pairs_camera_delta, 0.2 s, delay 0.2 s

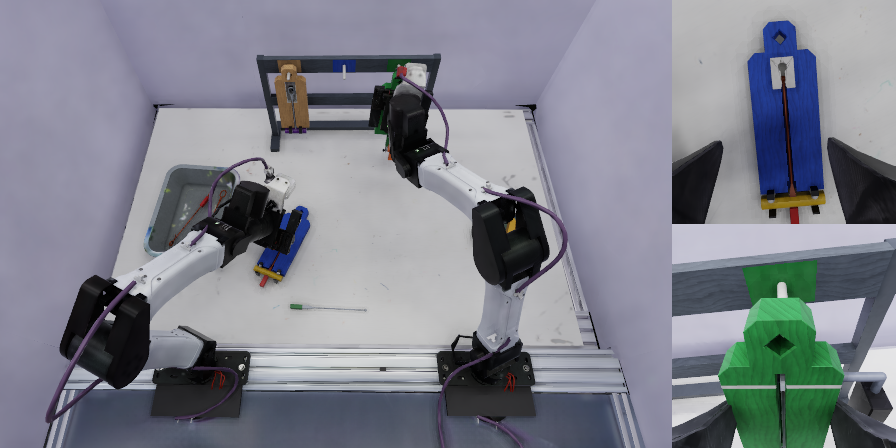R 136 -273 990, 3 -77 63, 100 8 4, 72. L -140 14 988, 30 -18 93, 89 39 -21, 85. Camera 966, -1 -46 -89

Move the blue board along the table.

R: grip=-41 | L: position x=+11 y=+1 z=+11 rotation rx=+2.7 ry=-0.3 rz=-3.5 grip=+1
